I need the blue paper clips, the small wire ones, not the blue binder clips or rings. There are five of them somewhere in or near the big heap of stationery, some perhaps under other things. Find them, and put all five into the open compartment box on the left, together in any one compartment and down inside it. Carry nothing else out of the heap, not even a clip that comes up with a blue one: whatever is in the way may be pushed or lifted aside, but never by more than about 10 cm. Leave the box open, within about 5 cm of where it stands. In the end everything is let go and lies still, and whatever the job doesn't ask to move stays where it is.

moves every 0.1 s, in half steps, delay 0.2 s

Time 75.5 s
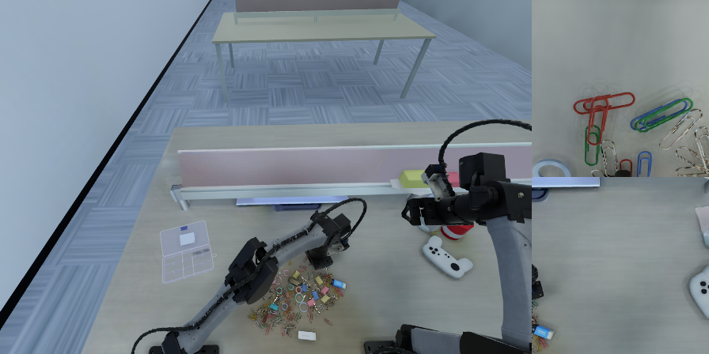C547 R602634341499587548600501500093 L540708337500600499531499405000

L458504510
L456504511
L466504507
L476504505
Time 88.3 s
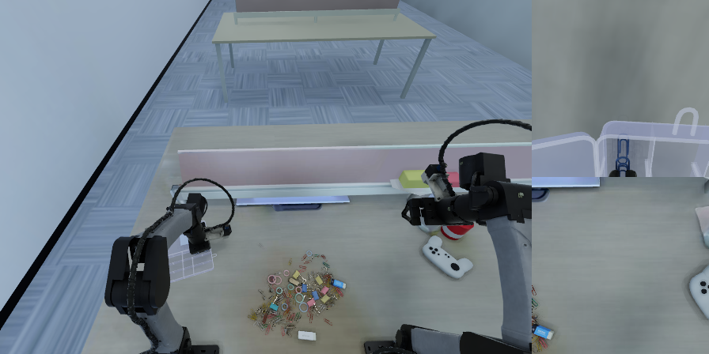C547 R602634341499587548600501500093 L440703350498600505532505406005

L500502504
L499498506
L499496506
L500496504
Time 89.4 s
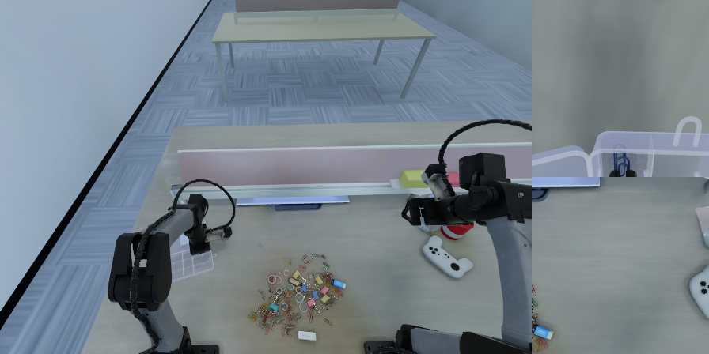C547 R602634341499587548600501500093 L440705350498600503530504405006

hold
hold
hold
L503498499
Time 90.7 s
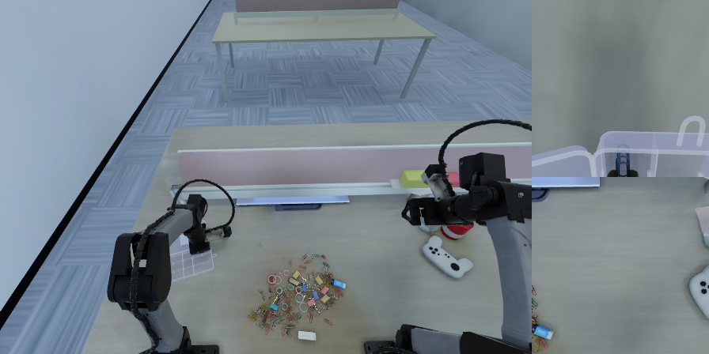C547 R602634341499587548600501500093 L439705350499600504530504405011

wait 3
L501470507511500500500
L501442513520500500500
L503432517524502500500
L505438513522506501500
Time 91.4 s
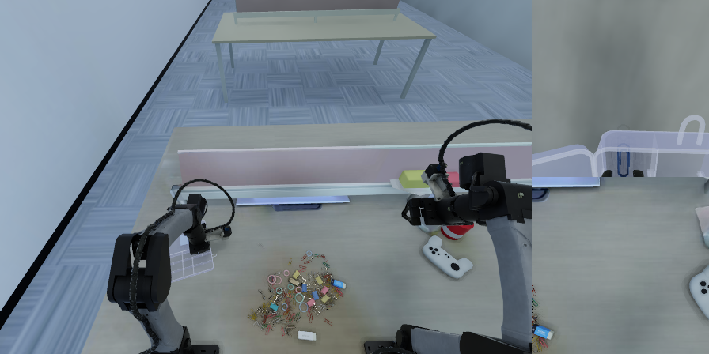C547 R602634341499587548600501500093 L439704350499600506530506405013

L540450505518514499500
L572454499516522498500
L621464493512532497500
L654478483506538496500
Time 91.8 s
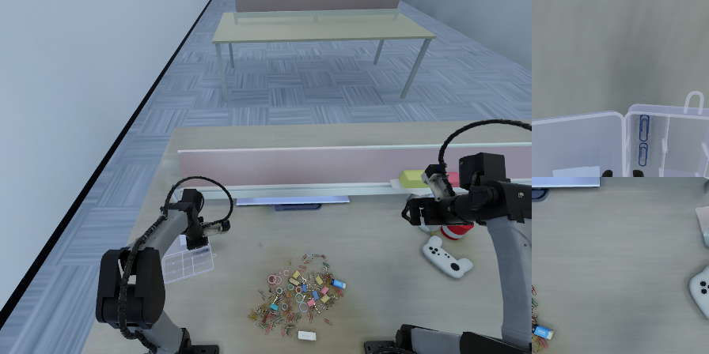C547 R602634341499587548600501500093 L441694353500598518527518405013

L667492478500538496500
L667496480497536497500
L666498486496534498500
L668502487494532499500
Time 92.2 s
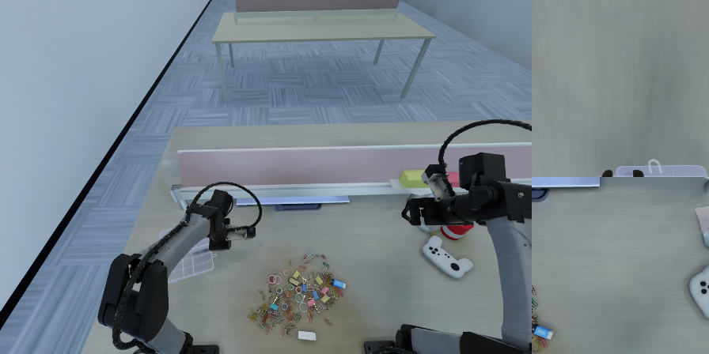C547 R602634341499587548600501500093 L466690349506598521503521402013

L666506482493532501500
L662506480492532503500
L661506478491534505500
L660506475492534508500
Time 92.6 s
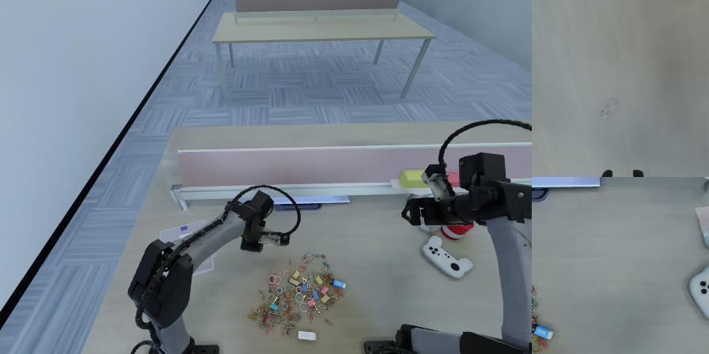C547 R602634341499587548600501500093 L494689347512598518481520404013

L659508472492536508500
L654512468493536510500
L650516468490538509500
L646522467487540505500
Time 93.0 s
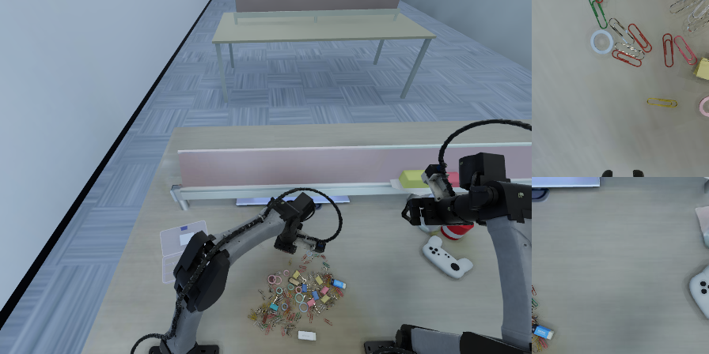C547 R602634341499587548600501500093 L526689344515598513459518411013

L614544465478542495500
L583566461469540486500
L535572461472532494500
L520564476482524501500
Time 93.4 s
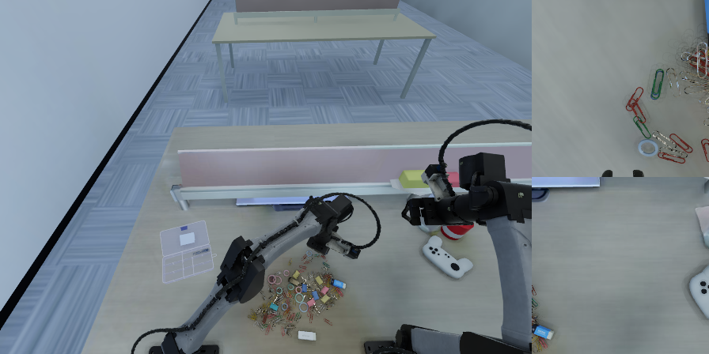C547 R602634341499587548600501500093 L549692341522598504442516420013

L510542487493514501500
L507526494496508500500
L506518496
L506518496
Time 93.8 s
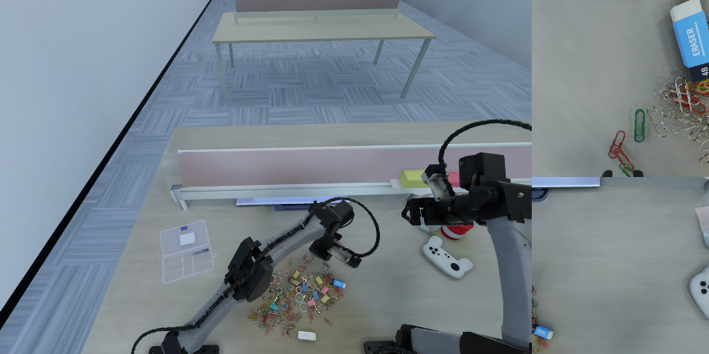C547 R602634341499587548600501500093 L551698338522598496435511425013

L505518498
L505518498
L505518498
L505518498
L505518498
L505518498
L505518498
L505518498
L504514500
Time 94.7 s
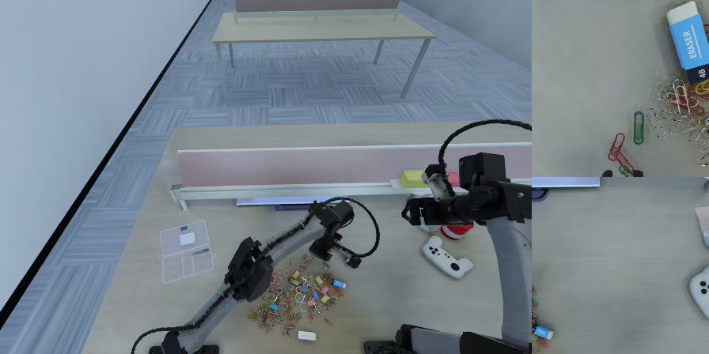C547 R602634341499587548600501500093 L551698338522597495435511425013

L504508500
L504506500
L504506500
L504506500
